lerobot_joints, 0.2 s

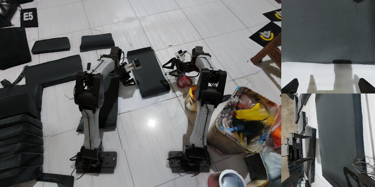R joints -9 132 104 -52 -60 0, 488 -155 97, 22 84 -49, 8 -52 -85, 93. L joints -11 125 96 -44 28 56, 461 64 59, 18 -51 -84, -94 -33 0, 95. Camera -121 9 876, 50 0 -87, -1 -100 0
{"right_j1.pos": -8.7, "right_j2.pos": 132.4, "right_j3.pos": 104.3, "right_j4.pos": -51.5, "right_j5.pos": -59.9, "right_j6.pos": -0.1, "right_grip.pos": 99, "left_j1.pos": -10.7, "left_j2.pos": 125.2, "left_j3.pos": 96.5, "left_j4.pos": -43.6, "left_j5.pos": 28.2, "left_j6.pos": 55.7, "left_grip.pos": 100}

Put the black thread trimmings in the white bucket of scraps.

{"right_j1.pos": -8.5, "right_j2.pos": 134.3, "right_j3.pos": 105.3, "right_j4.pos": -50.2, "right_j5.pos": -62.3, "right_j6.pos": -2.1, "right_grip.pos": 99, "left_j1.pos": -11.0, "left_j2.pos": 127.0, "left_j3.pos": 96.3, "left_j4.pos": -42.6, "left_j5.pos": 30.0, "left_j6.pos": 56.3, "left_grip.pos": 100}
